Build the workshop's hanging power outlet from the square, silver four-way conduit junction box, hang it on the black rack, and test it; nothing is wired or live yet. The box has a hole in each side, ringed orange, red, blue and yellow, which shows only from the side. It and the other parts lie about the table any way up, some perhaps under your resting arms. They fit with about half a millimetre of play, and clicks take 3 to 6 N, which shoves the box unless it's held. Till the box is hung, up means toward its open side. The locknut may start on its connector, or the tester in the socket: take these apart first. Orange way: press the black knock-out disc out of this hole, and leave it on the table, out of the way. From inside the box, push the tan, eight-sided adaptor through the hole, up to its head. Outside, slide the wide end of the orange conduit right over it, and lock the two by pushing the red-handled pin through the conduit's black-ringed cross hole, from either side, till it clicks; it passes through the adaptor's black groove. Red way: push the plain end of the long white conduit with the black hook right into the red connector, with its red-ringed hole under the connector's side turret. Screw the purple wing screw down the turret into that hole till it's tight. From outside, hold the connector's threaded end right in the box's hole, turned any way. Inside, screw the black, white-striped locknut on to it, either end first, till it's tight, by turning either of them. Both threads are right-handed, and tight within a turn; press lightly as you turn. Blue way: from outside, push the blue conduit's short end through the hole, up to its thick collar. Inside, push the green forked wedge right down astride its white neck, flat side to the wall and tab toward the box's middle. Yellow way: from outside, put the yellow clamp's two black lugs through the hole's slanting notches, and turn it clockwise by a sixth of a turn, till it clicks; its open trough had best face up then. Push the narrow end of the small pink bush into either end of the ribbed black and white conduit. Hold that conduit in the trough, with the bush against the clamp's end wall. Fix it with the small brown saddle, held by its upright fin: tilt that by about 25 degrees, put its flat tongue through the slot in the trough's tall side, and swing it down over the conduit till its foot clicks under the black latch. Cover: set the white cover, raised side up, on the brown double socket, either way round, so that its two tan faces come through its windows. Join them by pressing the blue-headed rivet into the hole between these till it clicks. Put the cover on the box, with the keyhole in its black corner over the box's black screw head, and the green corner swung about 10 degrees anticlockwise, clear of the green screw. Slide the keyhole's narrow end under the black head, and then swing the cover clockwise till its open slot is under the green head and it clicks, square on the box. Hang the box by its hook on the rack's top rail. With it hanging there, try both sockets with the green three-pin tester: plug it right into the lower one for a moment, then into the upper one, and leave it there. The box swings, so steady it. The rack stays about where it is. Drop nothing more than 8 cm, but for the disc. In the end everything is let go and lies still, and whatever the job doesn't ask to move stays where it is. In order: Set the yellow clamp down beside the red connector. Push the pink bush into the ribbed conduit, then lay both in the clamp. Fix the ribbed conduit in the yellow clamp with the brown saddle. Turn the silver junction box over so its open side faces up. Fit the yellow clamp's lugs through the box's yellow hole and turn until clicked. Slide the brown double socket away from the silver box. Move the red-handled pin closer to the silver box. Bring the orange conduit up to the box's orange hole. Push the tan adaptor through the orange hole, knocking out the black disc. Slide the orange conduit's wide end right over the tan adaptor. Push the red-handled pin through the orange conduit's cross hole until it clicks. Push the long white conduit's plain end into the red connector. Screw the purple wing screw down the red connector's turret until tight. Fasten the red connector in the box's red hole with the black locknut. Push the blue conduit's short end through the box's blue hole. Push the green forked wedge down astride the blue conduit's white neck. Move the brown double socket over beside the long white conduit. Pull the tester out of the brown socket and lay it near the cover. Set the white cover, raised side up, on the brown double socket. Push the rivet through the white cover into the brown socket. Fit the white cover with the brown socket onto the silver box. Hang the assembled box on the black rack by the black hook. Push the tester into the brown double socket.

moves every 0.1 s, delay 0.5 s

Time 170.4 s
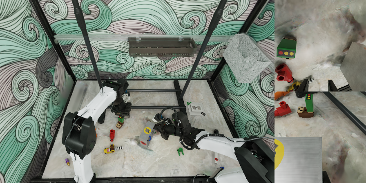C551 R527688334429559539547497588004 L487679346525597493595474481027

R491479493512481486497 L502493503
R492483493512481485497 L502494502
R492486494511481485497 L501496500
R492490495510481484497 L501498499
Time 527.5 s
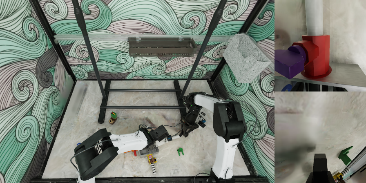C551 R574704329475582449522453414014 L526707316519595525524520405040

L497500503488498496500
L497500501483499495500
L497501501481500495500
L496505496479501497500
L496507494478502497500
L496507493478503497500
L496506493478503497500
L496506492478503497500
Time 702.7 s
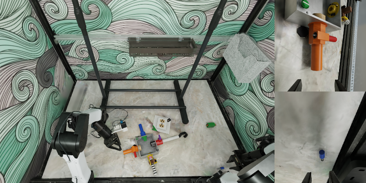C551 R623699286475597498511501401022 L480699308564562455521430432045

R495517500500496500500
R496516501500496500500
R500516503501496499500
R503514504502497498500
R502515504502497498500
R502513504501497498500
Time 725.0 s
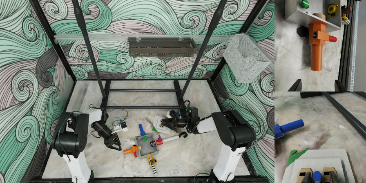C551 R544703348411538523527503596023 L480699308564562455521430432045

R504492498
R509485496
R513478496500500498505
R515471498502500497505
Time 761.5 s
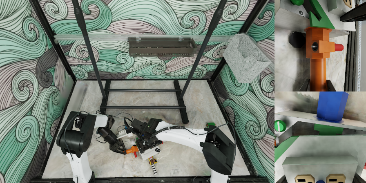C551 R519699309501600502590498543076 L487707304566561455519429432021

R499501497499499503490
R499501497499499503490
R500499498499499503490
R500497499499499503490
R495496501500499504490
R491496503501498506490 L501499499
R488495505501498507490 L501499498500501500490
R485494507502498508490 L502499498
R483494508502498509490 L502499498
R481494509502498509490 L501499498
R480494509503498509490 L502499497499501499490
R478493510503498510490 L502499498
R477493511503498510490 L501499497
R476493511503498510490 L501499498
R475493512503498510490 L501499498
R476493511503498510490 L501499498
R477493510503498510490 L501499498
R478493510504498511490 L501499498
R478492510504498511490 L501499498
R478493510504498511490 L501499498
R478493510504498511490 L501499498
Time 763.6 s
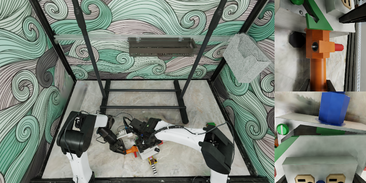C551 R518699309501600502590499543076 L487707304566561455519429432021

R478493510504498510490 L501499498
R478493510504498510490 L501499498
R478493510504498510490 L501499498
R479493510504498510490 L501499498
R480493509504498510490 L501499498
R481494509503498509490 L501499498
R482494509504498509490 L501499498
R484495508504499507490 L501499498
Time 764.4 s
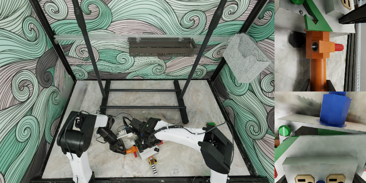C551 R517699309500600502590499543076 L487707303566560455519429432021

R486496506503499504490 L501499498
R488497506503499502490 L501499498
R491498506503500500490 L501499499
R493499505502500499490 L501500499
R495500503502501498490
R495499503
R495500503
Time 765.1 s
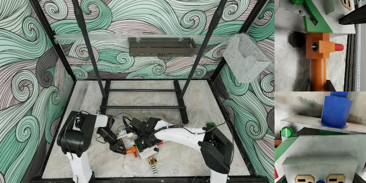C551 R517699310500600501590499543076 L487707303566560455519429432021

R495500503
R495500503
R495500503
R495500503
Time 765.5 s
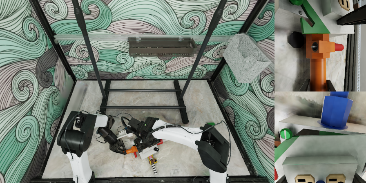C551 R517699310503600501590497543076 L487707303566560455518429432021

R495500503
R495500503
R495500503
R495500503
R499500505503504501490
R502500507503507501490 L499499499
R502500508503509500490 L499499499499500501490
R502500509503510500490 L498499499
R503500509503511500490 L498499499
R503500510503512500490 L498499499
R504500510503512500490 L497499498
R504500511504512500490 L497499498498500501490
R504500511504512499490 L497499498
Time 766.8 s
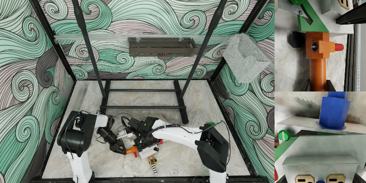C551 R517699310503600501591496541076 L487707303566560454518429432021

R505499513504514499490 L497499498
R505499513504513499490 L497500498
R506499513505512499490 L497500498
R506499514505512499490 L497500498
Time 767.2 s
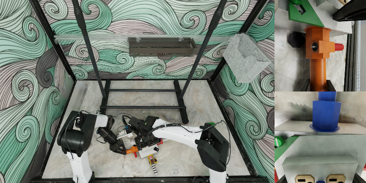C551 R517699311503600501594497535076 L487707303566560454518429432021

R506499514505512499490 L497500498
R506499514505512499490 L497500498
R506499514505512499490 L497500498
R506499514505512499490 L497500498
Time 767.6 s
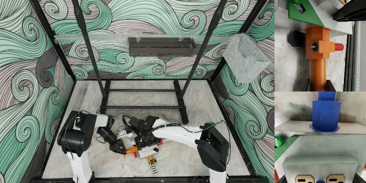C551 R517700311503600500594497533076 L487707303565560454518428433021

R506499514505512499490 L497500498
R506499514505512499490 L497500498
R506499514505512499490 L497500498
R507499515505513498490 L497500497498499501490
R509499517506514498490 L497500496
R509499518506516498490 L496500495497499502490
R510499520507517498490 L496500495497499502490
R511499521507518498490 L496500494496499502490
R512499523508519497490 L495500493496499502490
R513499524508520497490 L495500492495499502490
R512499522509516496490 L494500492495500503490
R513499522509515496490 L495499492495500503490
R512499522509515496490 L495500492495500503490
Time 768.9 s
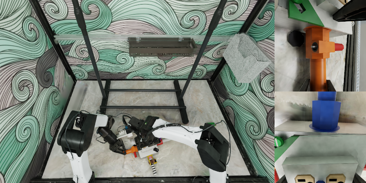C551 R517700311503600500595497532076 L487707303565560454518428433021

R512499522508515496490 L494500492495499503490
R512499522509515496490 L494500492495499503490
R512499522509515496490 L495500492495500503490
R512499522508515496490 L495500492495500503490
R512499522508515496490 L495500492495499503490
R512499522509515496490 L494500491495499503490
R512499522508515496490 L494500491496500503490
R512499522508515496490 L495500491496500503490
R510499517507512497490 L495500493496500502490
R508499513506510497490 L496500495497499502490
R508499513506509498490 L496500495497499502490
R506499510505507498490 L497500496
R505500508503505498490 L497500498498500501490
R505500506503504499490 L498500498
R503500504502502499490 L498499500499499501490
R502500501501500499490 L499500501500499500490
R501500499500499500490 L499500502
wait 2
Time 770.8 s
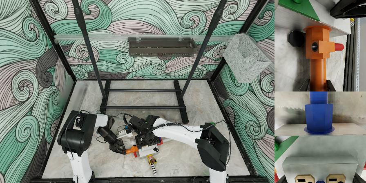C551 R517700312502600500596498527076 L487707303565560453518428433021

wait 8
L499499501500500500514
L500499501500500500512
L500500501500500500510
L501501504
L501501505
L501501505503500500500
L501501505
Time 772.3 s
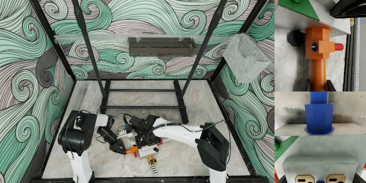C551 R517700312502600500596498527076 L487707303565559452518427434027

L501501505
L501501504
L500501503
L495496506
L489491509
L481483513
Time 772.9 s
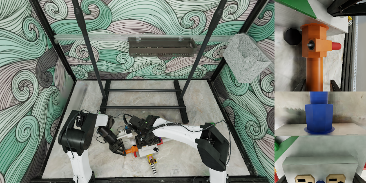C551 R517700312502600500596498527076 L487706302565559452518426435032

L474477513
L476474511500499500500
L481473510502498498500
L486471513507495495500
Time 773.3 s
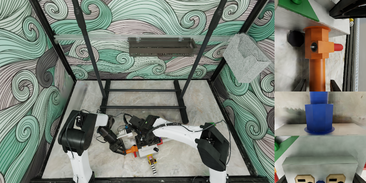C551 R517700312502600500596498527076 L487706304565560453518428433032

L489467520512492493500
L493473516510494494500
L496471520511492492500
L497470523512491491500
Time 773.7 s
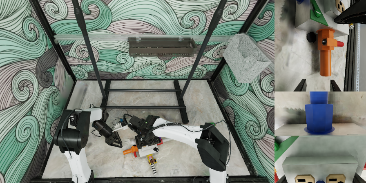C551 R517700312502600500596498527076 L481701312568561459520431431032

L497473520510492492500
R502494499 L497470526514490491505
R502487499 L497468530516489490505
R502487499 L498473525514491491500
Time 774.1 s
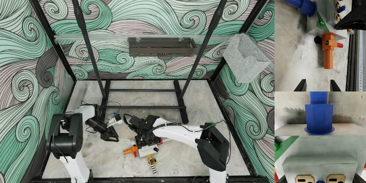C551 R517700312502600500596498527076 L476694319573562471523438425032

R502480499 L497470530516490490500
R502473499 L496468534517489489500
R503473499 L497472529514490491500
R505468498 L496468533516489490500
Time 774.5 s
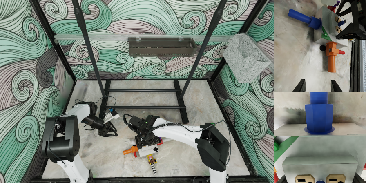C551 R517700312502600500596498527076 L475689324578560482526443422034

R509465495499501497490 L496465535518488490500
R511467494498501496490 L496469530516490491500
R512465493498501496490 L495466532517489490505
R514464492498501496490 L495465534518488489505
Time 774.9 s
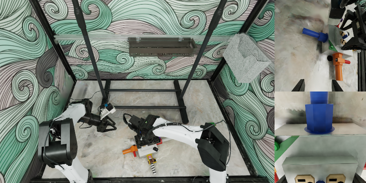C551 R516699313501600501596499527076 L473682333583555499530453417037

R515467492498501496490 L496471527515490491500
R515471492498501496490 L495469528516490490500
R515474492499501496490 L494466532517489489500
R514475493499501497490 L494472527515491491500
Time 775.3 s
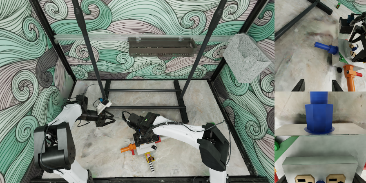C551 R514695314499600502596500528076 L471675342586549515536463415038

R513475493499501497490 L493466530517490491500
R513475493499501497490 L492461533519489490500
R512476494 L493466526517491492500
R512481494 L493461529520491491500
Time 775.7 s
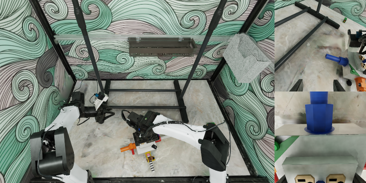C551 R514692313500600501596500528076 L469668350587540530543470415041

R512488494499501497490 L493456532522490491500
R511496495498501496490 L495463525519492493500
R508502496498501496490 L493462528520490493500
R505504498499501497490 L491464533520487492500
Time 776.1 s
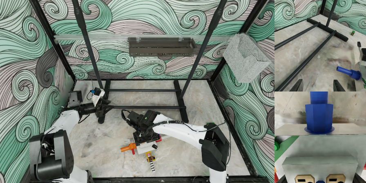C551 R515690313500600501596499528076 L467663358585529544551476417041

R502504501 L491473527516488493500
R500504501 L492469528517487492500
R500504502 L493464528519487492500
R500504501 L494467525517488493500
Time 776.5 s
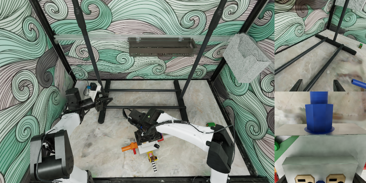C551 R517685312501600501596499528076 L465654366583515554556484419041

R500504501 L493466524517489493500
R500504501 L492462522518489493500
R500504501 L493462521518490494500
R500504500 L494466517516491494500
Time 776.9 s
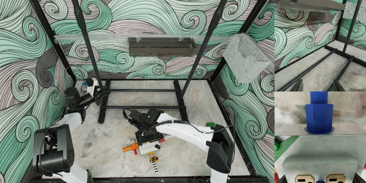C551 R518685311502600500596498527076 L463648374577503563563490423041

R501504500 L495471513514492495500
R501503499 L496474510513493496500
R501503499 L496476509511493496500
R501503499 L497477509511494496500
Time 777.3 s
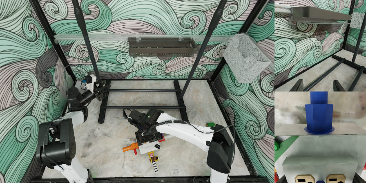C551 R518685312502600501596498527076 L461643381572492569569493428041

R501503499 L497478509510494496500
R501503499 L497479509510494496500
R501503499 L497481507509494497500
R501503499 L497483505508495498500
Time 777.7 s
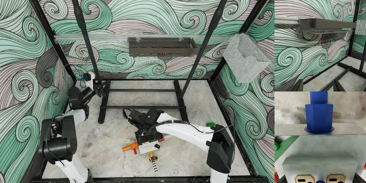C551 R517685312502600501596498527076 L460639385568484572572496431041

R501502499 L498485503507496498500
L498486502507497498500
L499487501507497498500
L499487501506497498500
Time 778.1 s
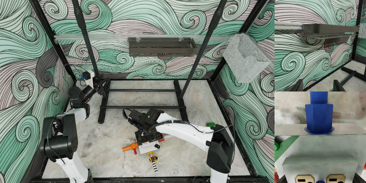C551 R517685312502600501596498527076 L459637387565480573575497434041

L499489501505498499500
L499491500504499499500
L499494500
hold
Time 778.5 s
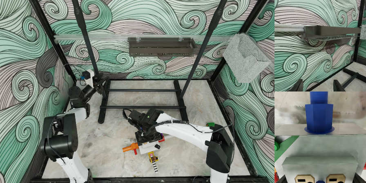C551 R518686312503600500596497527076 L459636388563478574576498435041

L500502500
L501503500
L501502500
L501502500
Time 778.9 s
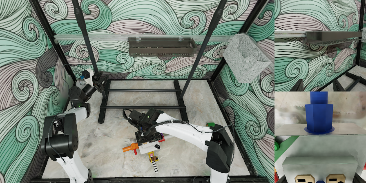C551 R518686312503600500596497527076 L459633388562474574577500436041

L501502500
L500502500
L500502500
L500502500
L500502500
L500502500
L500502500
L500502500
L500502500
L500502500
hold
R500493504503497499490
R501487509507494497490
R501479515511491496490
R500471520515488495490
R498467522517486495490
R499466522518484493490
R501465523518484492490
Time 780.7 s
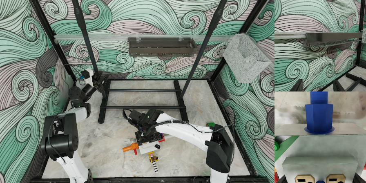C551 R518686312503600501596497527076 L459632388562473574577500436041

R502465524518484492490
R503464525519484492490
R502464526520484492490
R501462527521484492490
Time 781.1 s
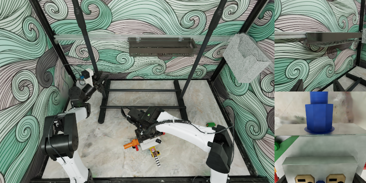C551 R518681316506599511594490533076 L459632388562473574577500436041

R500458528522484493490
R500455529524485493490
R500452530525485494490
R499448531526485495490
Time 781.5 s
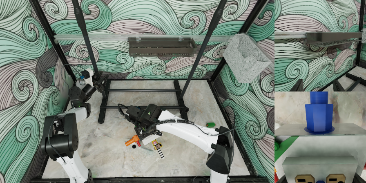C551 R519672322510596527587479545076 L459632388562473574577500436041

R498443532527485497490
R498437534528485499490
R499432535529486500490
R500431535530486500490
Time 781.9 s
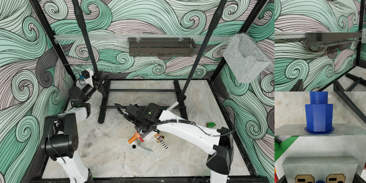C551 R519667327513591540577466554076 L459632388562473574577500436041

R501432534531487499490
R502434535531487499490
R502435535531488498490
R501434535531489499490
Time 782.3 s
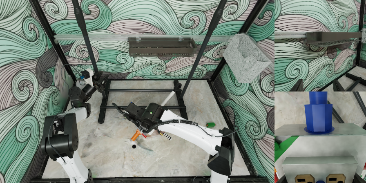C551 R519662332512585552564453561076 L459632388562473574577500436041

R499430535532489501490
R498427534532489502490
R499432529529493505490
R498429528529494506490
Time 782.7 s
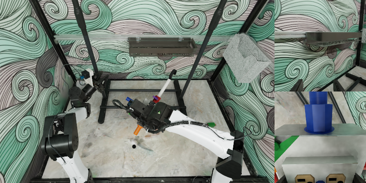C551 R519653338505576565551442563076 L459633388562474574577500436041

R498426529530493507490
R498431525527496508490
R499426526529495509490
R498430520526497511490
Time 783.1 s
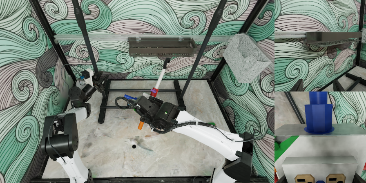C551 R519648344499566575535430562076 L459633388562474574577500436041

R499425521528495512490
R499428518525498513490
R498422521527495514490
R496425517524496515490
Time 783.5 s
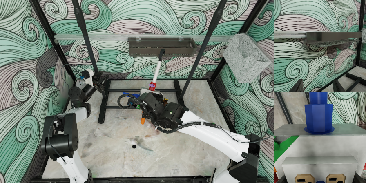C551 R519643348494559581524422558076 L459633388562474574577500436041

R496420518527493515490
R496424514524495516490
R495427510522497517490
R495421513525494517490
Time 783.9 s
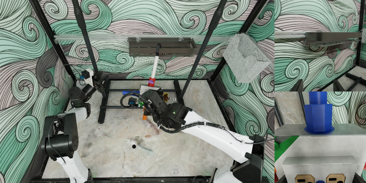C551 R519640352490552585516417553076 L459633388562474574577500436041

R495423511524495518490
R496424510523497519490
R497426507521499520490
R497427505520499520490
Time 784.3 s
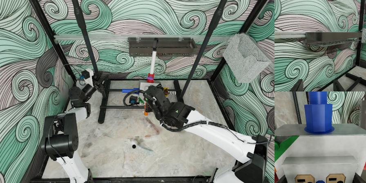C551 R520637356487547587510413549076 L459633388562474574577500436041

R497419509524495519490
R498419509524496519490
R498423509523497520490
R496423512524494517490
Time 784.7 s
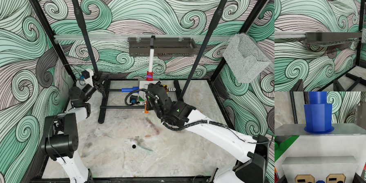C551 R519635358483545588505411546076 L459633388562474574577500436041

R494423515526490514490
R494429513524491514490
R494423514527490514490
R493427508525491515490
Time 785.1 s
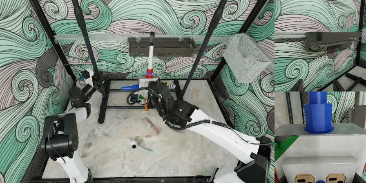C551 R519631359480541589504409542076 L459633388562474574577500436041

R492420510527488515490
R493423506525491516490
R494425504524493517490
R493419506527491516490
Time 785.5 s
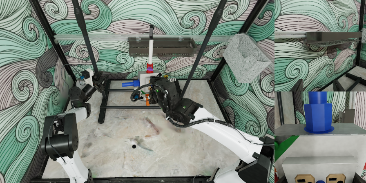C551 R520626363475535590500407537076 L459633388562474574577500436041

R493421504525492516490
R494423503524493517490
R495426501523496518490
R494427500522496518490
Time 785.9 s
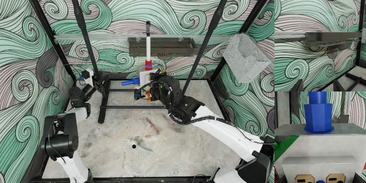C551 R520624365469532590496405532075 L459633388562474574577500436041

R495427499522497519490
R495428499521497519490
R496421505525493517490
R498424504523494516490
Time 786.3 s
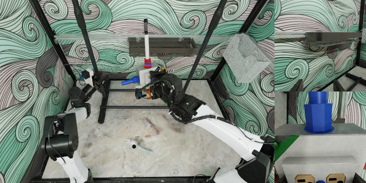C551 R519622367465529589492404528075 L459633388562474574577500436041

R499420509526492513490
R499423509526491512490
R497425509526490510490
R495436505523492510490
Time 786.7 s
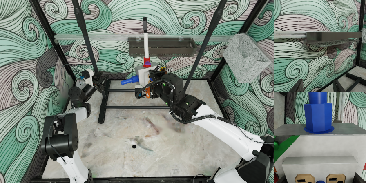C551 R518620367462526589493404525075 L459633388562474574577500436041

R493446502520494510490
R492456501517495510490
R493460501514496510490
R493461501514497510490
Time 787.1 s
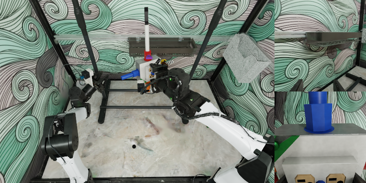C551 R519612370456517588494402516075 L459633388562474574577500436041

R494461501514498511490
R495462502514499510490
R497465502512500510490
R498470502511500509490
